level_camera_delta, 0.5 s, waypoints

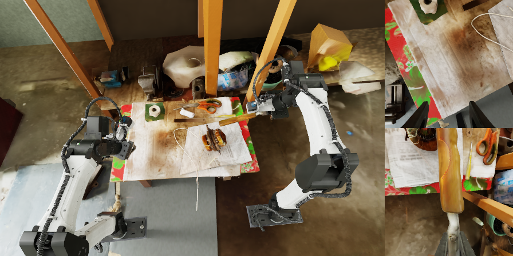R 265 678 457, -26 93 25, -13 -29 95, 13. L -270 732 344, 21 86 45, 91 -1 -42, 50. Camera 904, -2 87 50, 100 3 0

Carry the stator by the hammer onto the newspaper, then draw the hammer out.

R433477481504519512487 L458506479494475503501
